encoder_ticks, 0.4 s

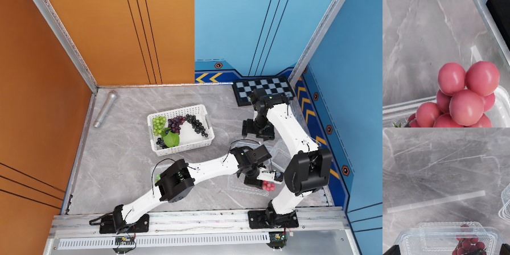R joints 10 99 89 -80 0 22, 308 -250 159, -1 0 -100, -21 -98 1, 82. L joints -70 144 125 -43 24 36, 144 -277 57, -22 -55 -81, -93 37 0, 48. Camera -107 22 976, 50 0 -86, -3 -100 -1
2158,3170,3066,1137,2043,2299,82,1250,3686,3475,1562,2316,2454,48

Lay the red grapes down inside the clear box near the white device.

2158,3170,3066,1137,2043,2299,82,1247,3647,3478,1469,2234,2430,43
